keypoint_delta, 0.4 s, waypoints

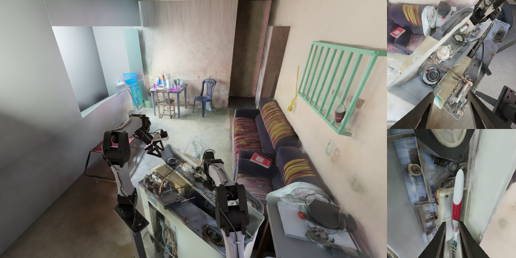R 115 757 704, 18 91 38, 65 -40 65, 24. L -188 634 845, 63 77 -8, -10 -2 -100, 63. Camera 855, 0 49 87, 100 0 0

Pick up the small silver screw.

R502469449488505481502509482 L500500500500500504500500495
